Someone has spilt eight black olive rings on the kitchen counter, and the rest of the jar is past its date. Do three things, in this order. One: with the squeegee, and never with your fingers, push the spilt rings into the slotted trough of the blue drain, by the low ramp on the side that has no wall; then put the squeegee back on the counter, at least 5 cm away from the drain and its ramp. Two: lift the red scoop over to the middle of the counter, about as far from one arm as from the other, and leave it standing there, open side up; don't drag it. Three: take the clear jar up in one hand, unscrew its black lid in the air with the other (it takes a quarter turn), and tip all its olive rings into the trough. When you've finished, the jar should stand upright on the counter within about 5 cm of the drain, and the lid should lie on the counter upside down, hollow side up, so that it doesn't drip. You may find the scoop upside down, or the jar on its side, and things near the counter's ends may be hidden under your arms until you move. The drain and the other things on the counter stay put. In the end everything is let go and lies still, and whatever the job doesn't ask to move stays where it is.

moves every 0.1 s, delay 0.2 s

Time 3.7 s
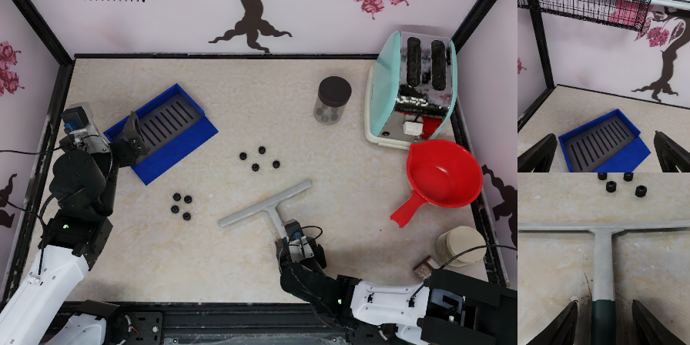C567 R521712298464559572589500545051 L429651343489517598598486513093

R500504500
R501505500
R501504499499499498460
R500503499499499499460
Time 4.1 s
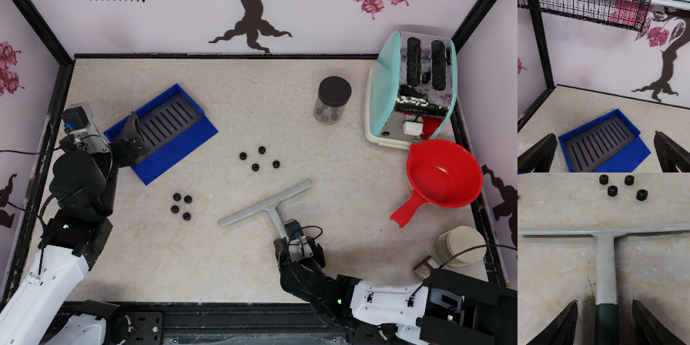C567 R520712298462558573589502545051 L429651343489517598598486513093

R500502499499499499461
R500502499499499499480
R500502499499499499480
R500502499499499499480
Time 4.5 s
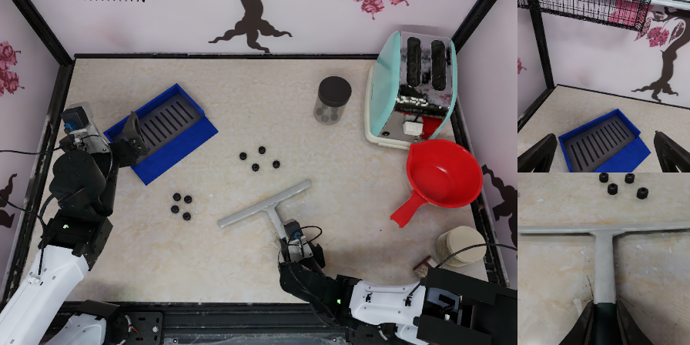C567 R520712298463558573589502545020 L429651343489517598598486513093

R500502499
R500502499
R500502499
R500502499
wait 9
R497487500502500505490
R494473501503500510490
R496463500502501514490
R499456501501504517490
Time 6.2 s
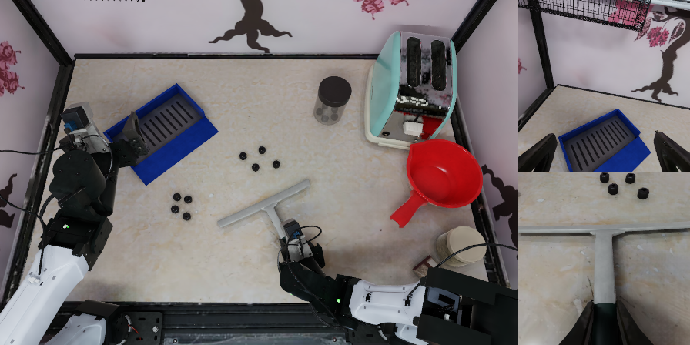C567 R520712298463558572589501545020 L429651343489517598598486513093

R501459519497514513490
R503465537491523506490
R502469552487530501490
R502472555485531498490
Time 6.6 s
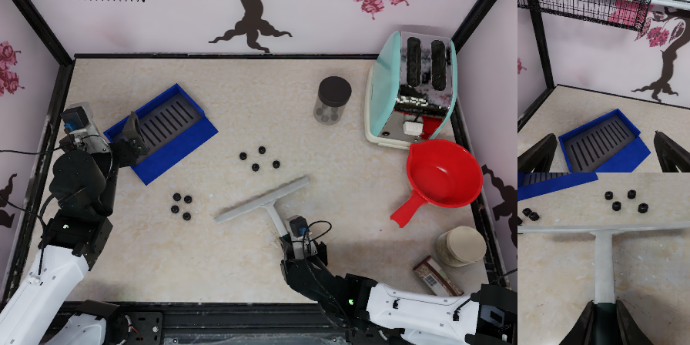C567 R519703299459557571590512542020 L429651343489517598598486513093

R506481550484530495490
R510486545484529493490
R511487541485527493490
R512485539486526493490
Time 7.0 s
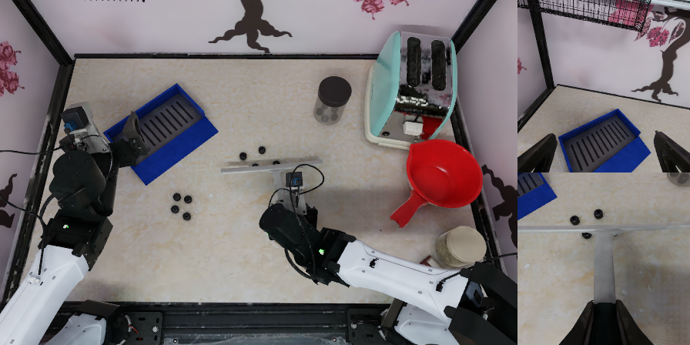C567 R517695317483570569598512512020 L429651343489517598598486513093

R511484537487525494490
R510483536489524494490
R502483540494521497490
R495482546498518500490
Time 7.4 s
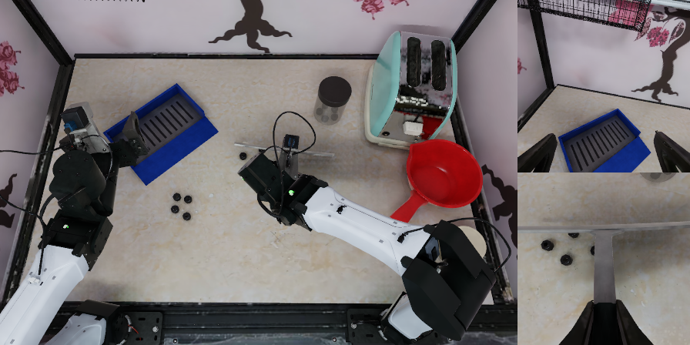C567 R517693331504582557599505486020 L429651343489517598598486513093

R497494534501514500490
R502505521502510499490
R507510506501506498490
R507508504502505498490
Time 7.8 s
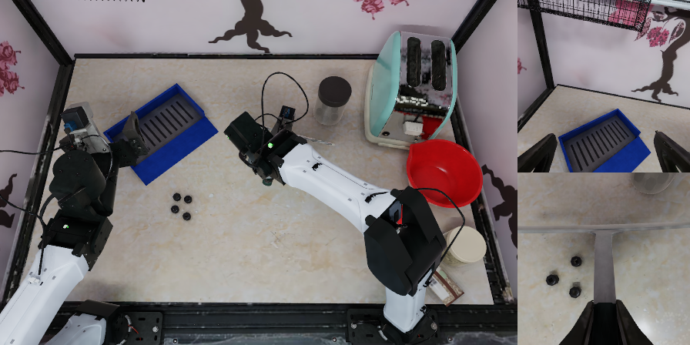C567 R514691344512585551596503472020 L429651343489517598598486513093

R505501504504504499490
R504498505505503499490
R503496506505503500490
R502494507506503500490
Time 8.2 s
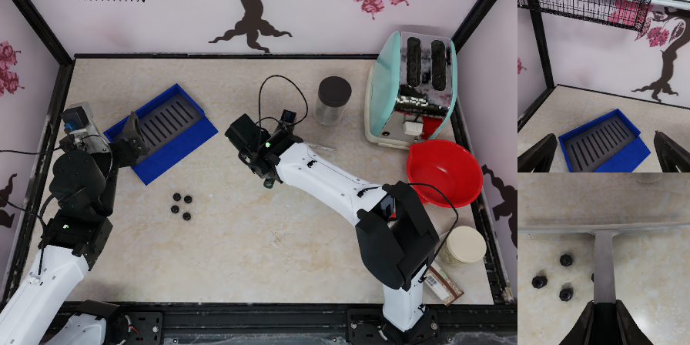C567 R516696343516587547595500469020 L429651343489517598598486513093

R502494507506503500490
R502494507506503500490
R502494507506503500490
R502493506505502499490
R503493505504502499490
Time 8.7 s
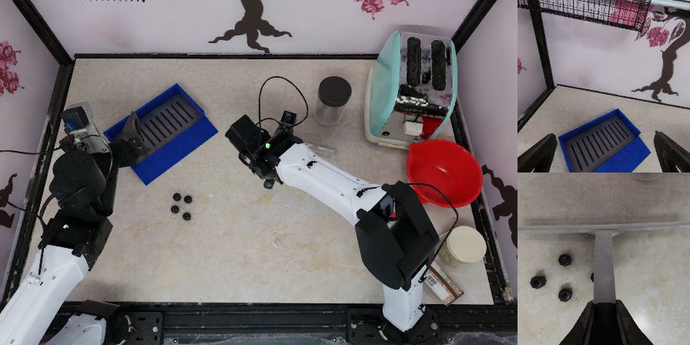C567 R516696343515587547595500468020 L429651343489517598598486513093

R502494504503501499490
R501495502
R500496501
R500497501
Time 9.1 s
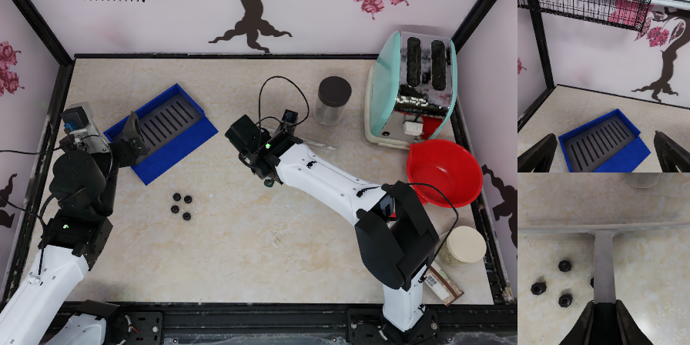C567 R517696344517585550594500467020 L429651343489517598598486513093

R500497500
R499497500
R499497500
R499497500
R499498500
R499498500
R499498500
R499498500
R499498500
R500509499500501501490
R500520499
R492522486499502501490
R486520472498502501490
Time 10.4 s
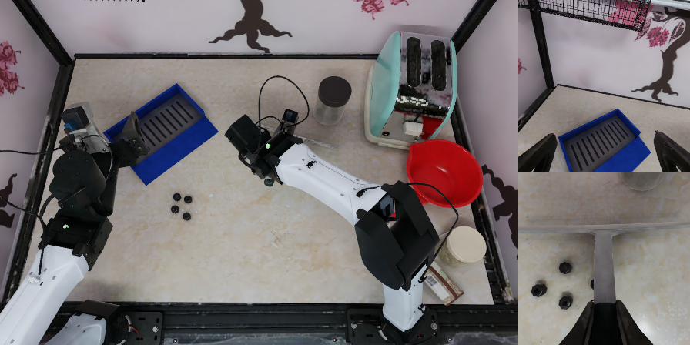C567 R517695345518585550594500466020 L429651343489517598598486513093

R477514462498503501490
R474512455498503500490
R478509454499504499490
R483509455499506498490
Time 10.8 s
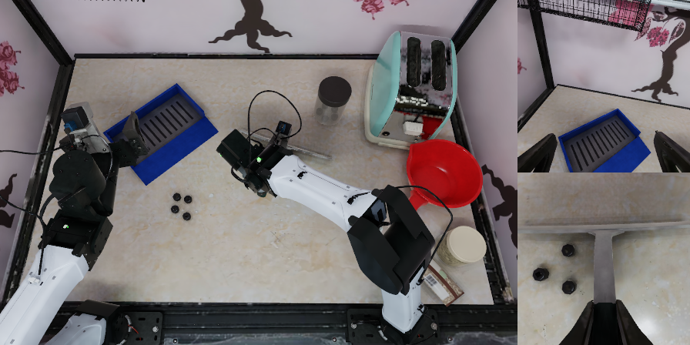C567 R513699340516585550594502466020 L429651343489517598598486513093

R485508456499507497490
R485508456498507497490
R484512458498507496490
R484520459498506495490
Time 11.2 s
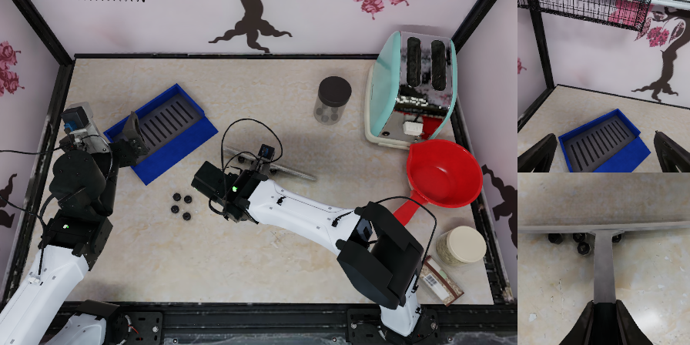C567 R501699324514585550594506465020 L429651343489517598598486513093

R486526459498506494490
R487529456497506493490
R486528453495506494490
R485525452494506494490
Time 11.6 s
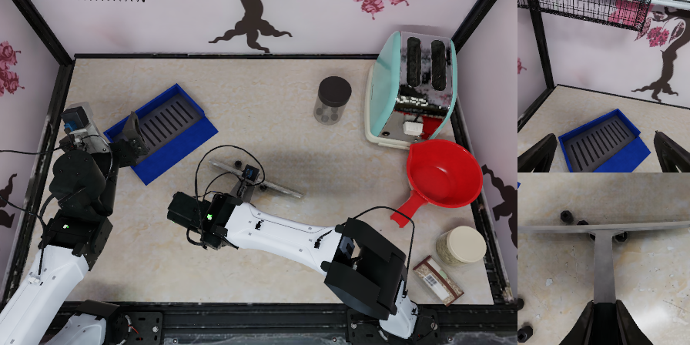C567 R493699314513584553593508463020 L429651343489517598598486513093

R484522455494507496490
R485521457494507497490
R492522464494507496490
R498522471494506495490
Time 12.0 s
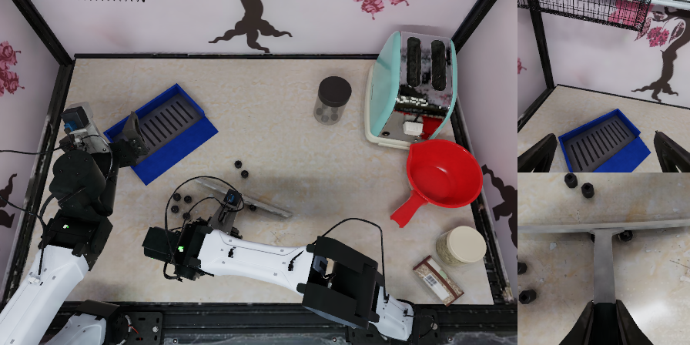C567 R484701300515584553592507462020 L429651343489517598598486513093

R504522480494506495490
R506521487494505495490
R506506490495504499490
R504493490496503503490
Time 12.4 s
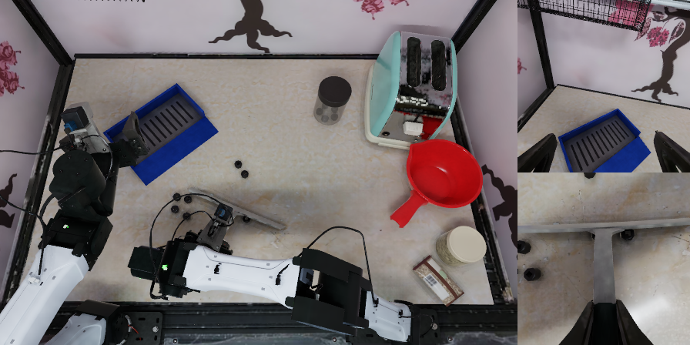C567 R480702294516584552591507460020 L429651343489517598598486513093

R501471490497503510490
R499449491498502516490
R500452477499491510490
R501468464499479502490
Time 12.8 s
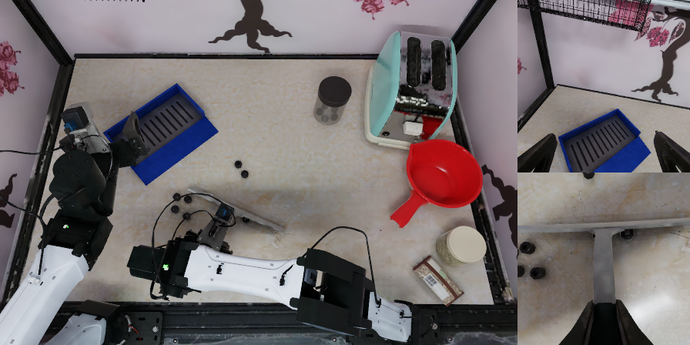C567 R480700294514584552590510458020 L429651343489517598598486513093

R503499447500467489490
R503520440501459481490
R503525446502460480490
R502520455503463482490
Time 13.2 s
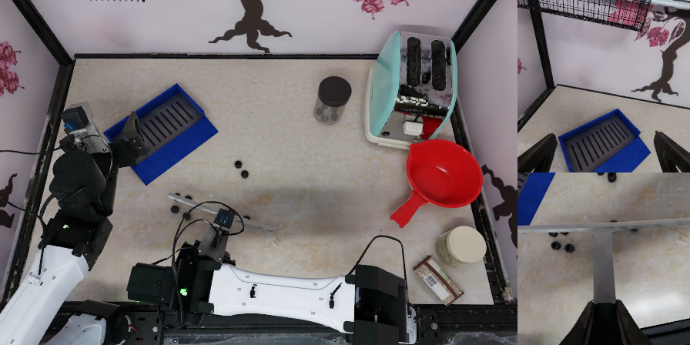C567 R479685283495585553595520477020 L429651343489517598598486513093

R501519474503475488490
R501523487503484493490
R503524497502492495490
R503521501502496496490
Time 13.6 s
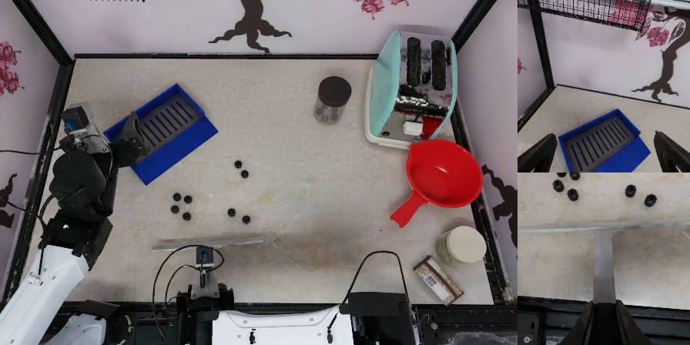C567 R478692268490585552599506510020 L429651343489517598598486513093

R501512502502498498490
R503510502502498497490
R505509502502498496490
R507509503502499495490
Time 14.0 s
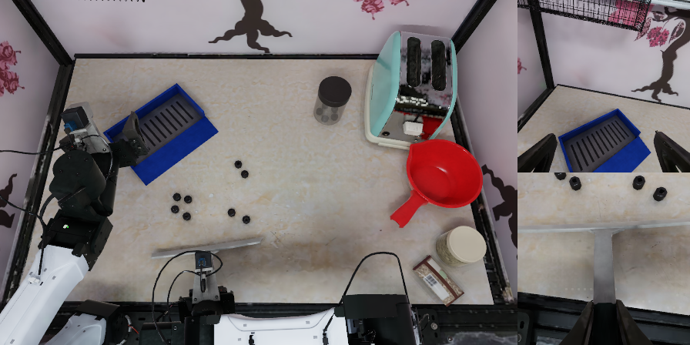C567 R478696268488585551599506514020 L429651343489517598598486513093

R507508503502499495490
R507508502502499495490
R506507502502499495490
R505506502501499496490
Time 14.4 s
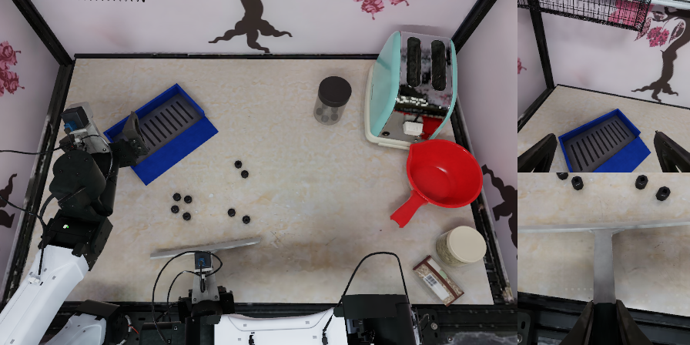C567 R478697268487585552599506515020 L429651343489517598598486513093

R504506501501500497490
R504506500500500497490
R503505500
R502504500
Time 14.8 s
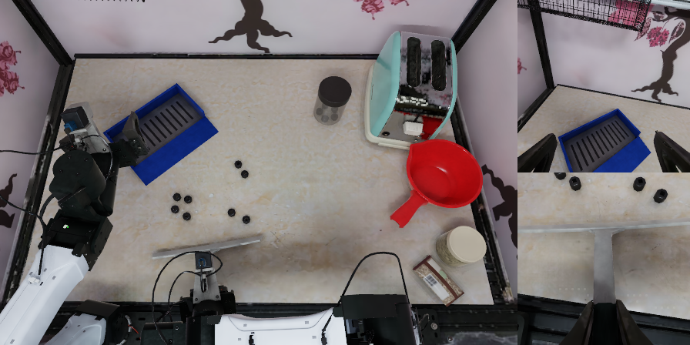C567 R478697268488584553599504515020 L429651343489517598598486513093

R501502500
hold
hold
hold
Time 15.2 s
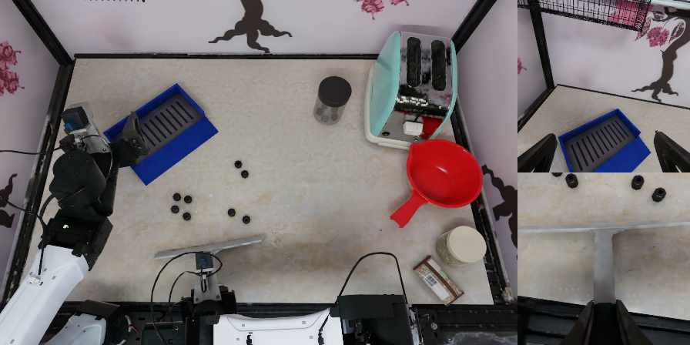C567 R479698268490584553599502515020 L429651343489517598598486513093

hold
R498510497502500502490
R497520495504501504490
R495526499506502505490
R492526504506502506490
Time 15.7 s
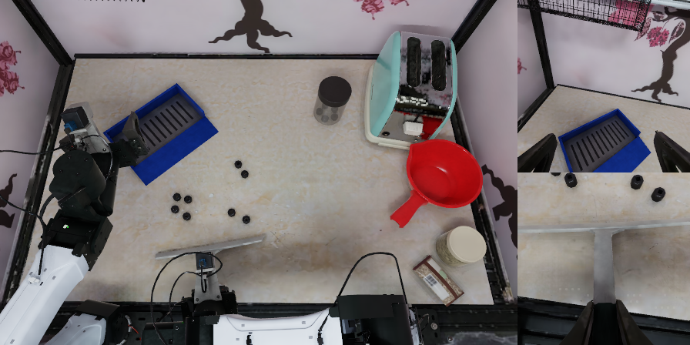C567 R479698269490584553599502515020 L429651343489517598598486513093

R487515519504504506490
R488511531501504504490
R487508540499505503490
R486506544497504503490
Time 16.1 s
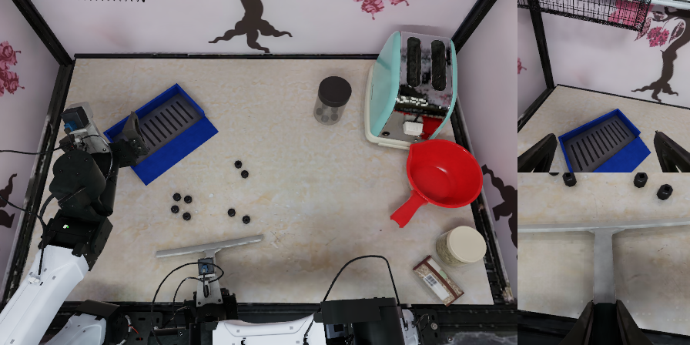C567 R479705271489579560599503515020 L429651343489517598598486513093

R484505541497503503490
R482504538496501503490
R482503537496501503490
R483503538496501503490
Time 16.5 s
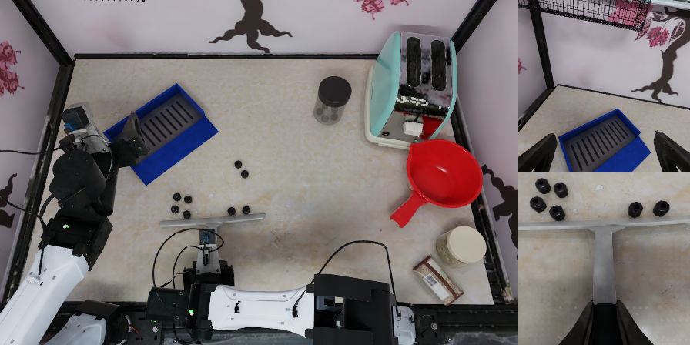C567 R477707286493578562600503507020 L429651343489517598598486513093

R484503535496500503490
R485503531497500503490
R486503521497499503490
R487503514497499503490
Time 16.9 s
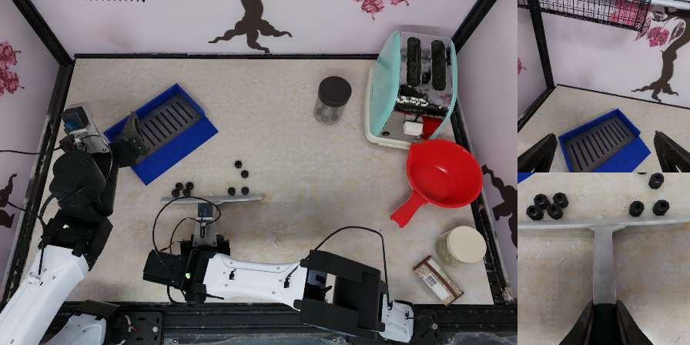C567 R475707300496578562600503503020 L429651343489517598598486513093

R488502506496498503490
R490502501496498503490
R489486499497498507490
R488470499498498511490
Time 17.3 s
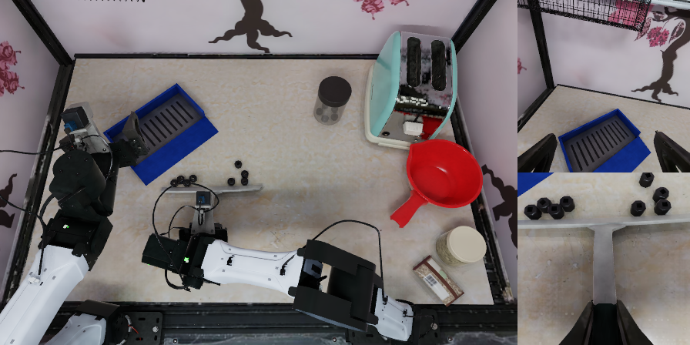C567 R474707305497578562600502502020 L429651343489517598598486513093

R488448499499497516490
R489425500500496520490
R518432504494483511490
R548453508488471498490
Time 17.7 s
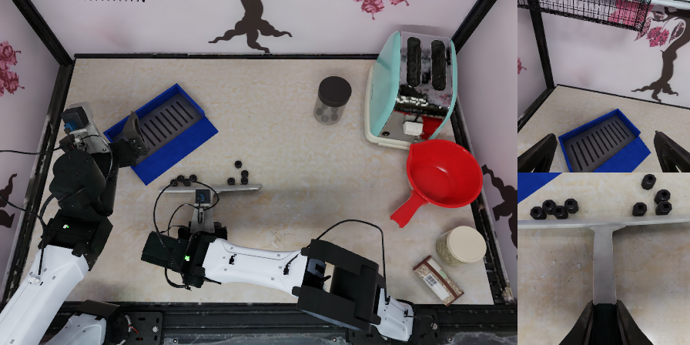C567 R474706305495579562600504503020 L429651343489517598598486513093

R574481510485458489490
R577495509485449488490
R571498502489441494490
R560493500494436503490
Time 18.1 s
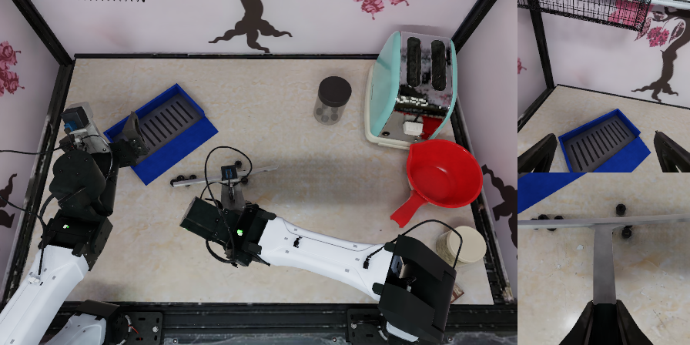C567 R494691310486585550597502523020 L429651343489517598598486513093

R546489501501437511490
R536487502507440515490
R512495501510451516490
R494502499510462515490
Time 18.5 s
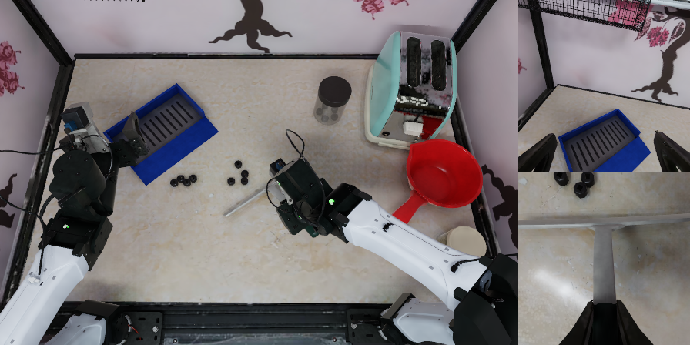C567 R525695313476593528578501562020 L429651343489517598598486513093

R479503498509473514490
R477500502508482514490
R477493505507489513490
R480490507505492512490
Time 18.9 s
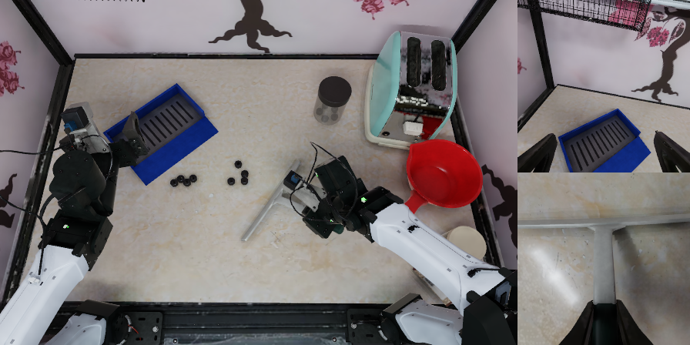C567 R531700312464591521555503583020 L429651343489517598598486513093

R481488506504494511490
R483488504503495511490
R483488504503496511490
R483488504503496511490
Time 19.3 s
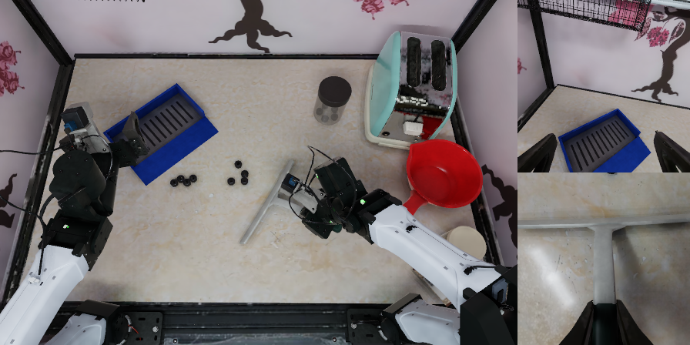C567 R530701312462590521551502586020 L429651343489517598598486513093

R485489503502497509490
R489491501501497507490
R493494500501498505490
R496495500501499503490
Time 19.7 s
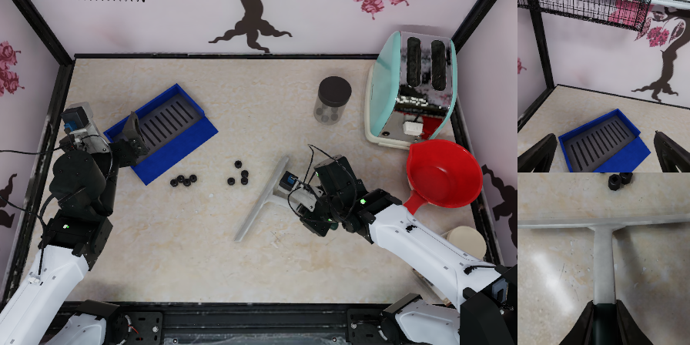C567 R527699313457587522549503587020 L429651343489517598598486513093

R499497500
R501498499
hold
hold
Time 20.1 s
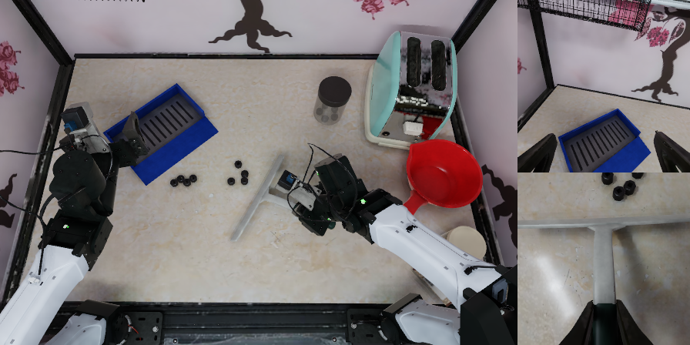C567 R525698313452585521548505588020 L429651343489517598598486513093

hold
R501502499
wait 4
R501511501501500501490
R502523502503500502490
R492526505503501503490
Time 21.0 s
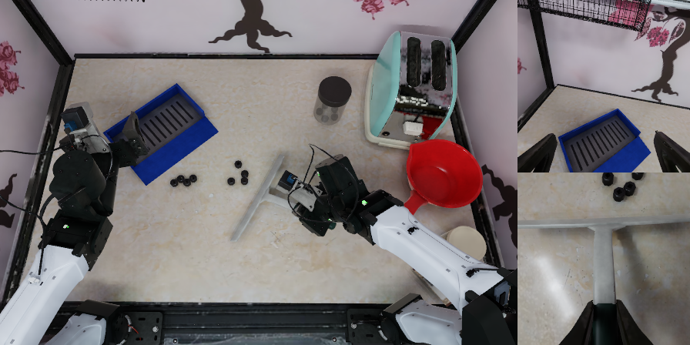C567 R525698313452585522548504588020 L429651343489517598598486513093

R480521510504503504490
R463509517505505504490
R456506515503508502490
R454503516501512501490
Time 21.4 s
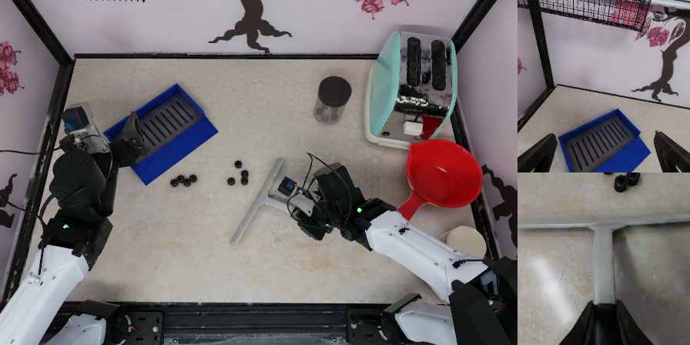C567 R524705313450583524548503588020 L429651343489517598598486513093

R455501520500514500490
R457501522500516500490
R457501524500516500490
R457503524500516500490
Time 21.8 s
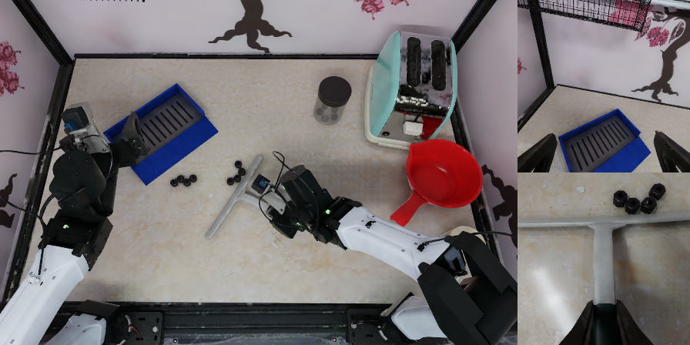C567 R509706316450582527552503585020 L429651343489517598598486513093

R458505524500516499490
R459509523499515498490
R461513522498515497490
R464514522497514497490
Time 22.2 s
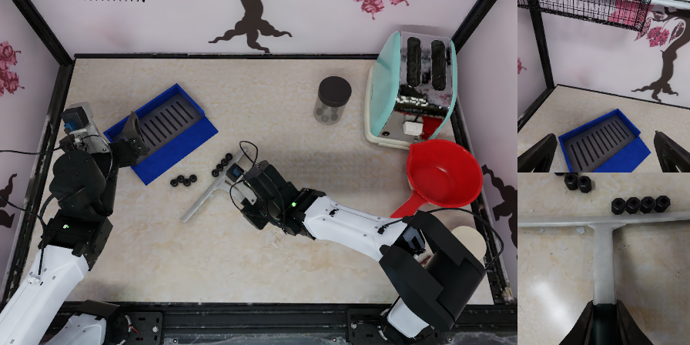C567 R494706321453582532561504579020 L429651343489517598598486513093

R467514520497514496490
R472514518497513496490
R477514516497511496490
R481514516497509496490
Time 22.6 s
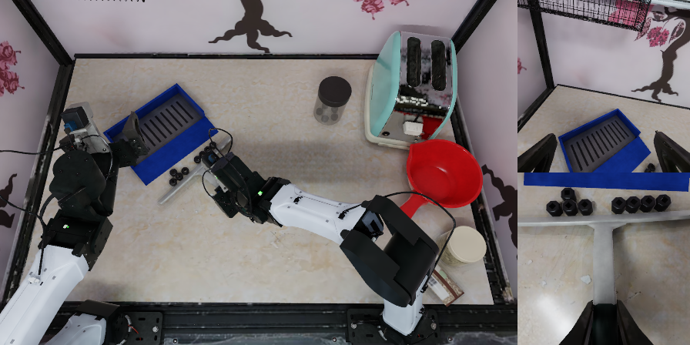C567 R480707329455582537568505573020 L429651343489517598598486513093

R483514518497507495490
R483513520498505495490
R483513521498504495490
R485513521498503496490
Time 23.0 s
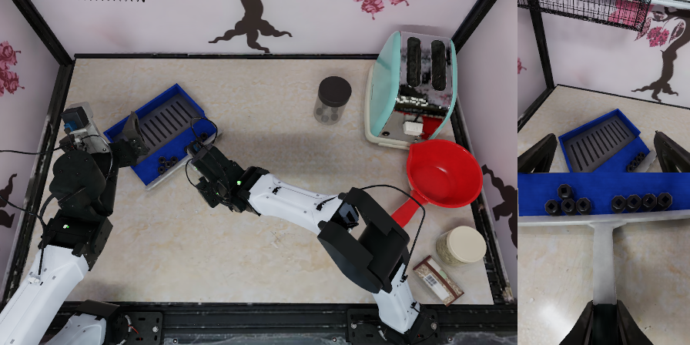C567 R472706335458582539573505568020 L429651343489517598598486513093

R485513521497502496490
R489514516497502496490
R493515513497502495490
R500516507497502495490
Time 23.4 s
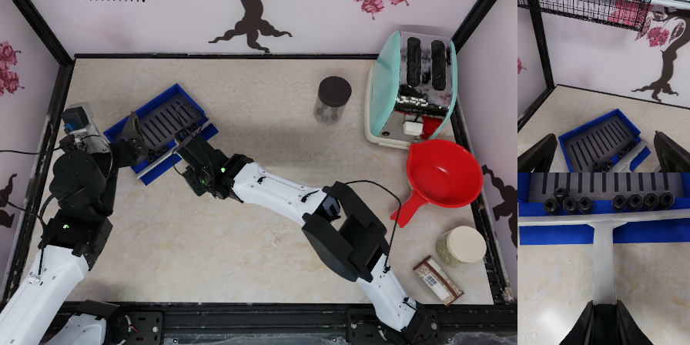C567 R464705342458581540573504568020 L429651343489517598598486513093

R503517503497501495490
R505518502497501496490
R505518502497501496490
R505518502497501496490
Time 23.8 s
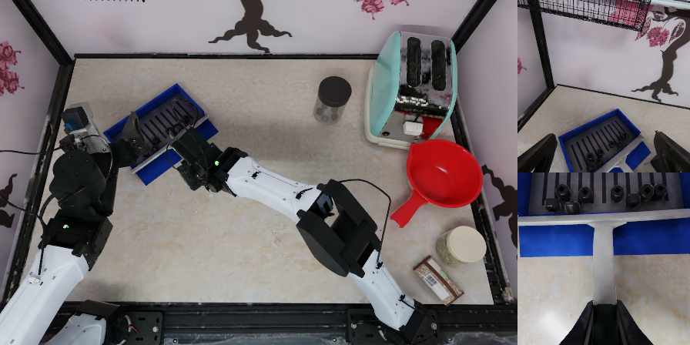C567 R462705344459582540574504567020 L429651343489517598598486513093

R505518502497501496490
R504518501498501496490
R505518501498501497490
R505518501498501497490
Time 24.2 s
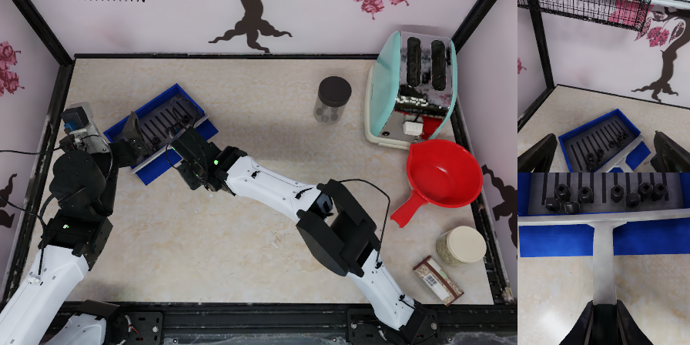C567 R462704344459582540574504567020 L429651343489517598598486513093

R505517500498501497490
R505516500498501497490
R505515500498501497490
R505514501498501497490
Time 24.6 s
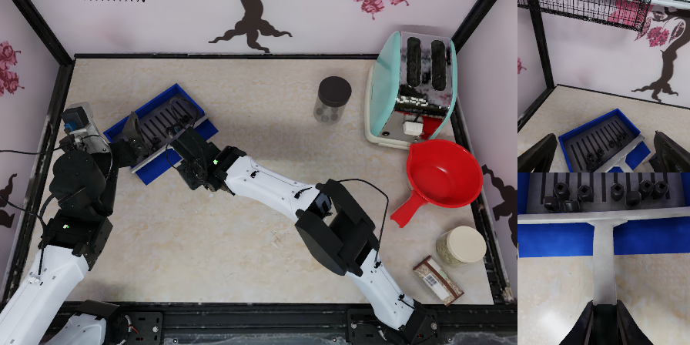C567 R462705344459582540574504567020 L429651343489517598598486513093

R505514501499501497490
R505513500499501497490
R505512500
R505512500
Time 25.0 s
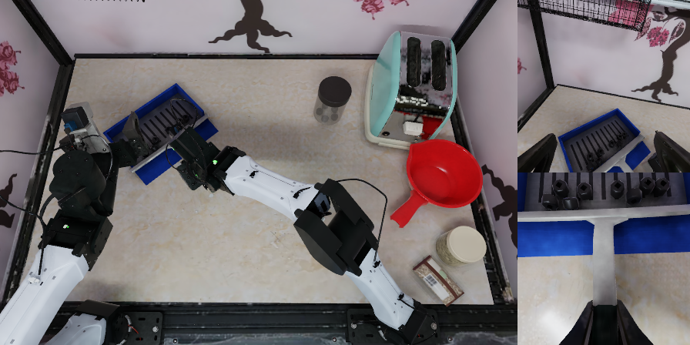C567 R462706344460583539574504567020 L429651343489517598598486513093

R505512500
R505511500
R504510500
R504509500
R504508500
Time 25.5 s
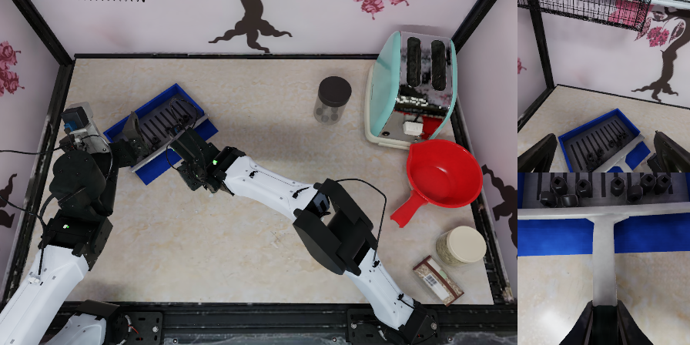C567 R462707344460583539574504567020 L429651343489517598598486513093

R504506500
R504505500
R504505500
R504504500
